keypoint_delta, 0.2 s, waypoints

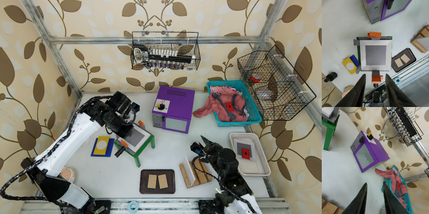R 178 715 376, -35 25 90, 58 -70 42, 31. L -161 656 391, 17 96 23, 80 1 -60, 40. Camera 907, -1 78 63, 100 1 0

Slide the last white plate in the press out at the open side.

R453490499481469499453459483 L500500500503500497496500503
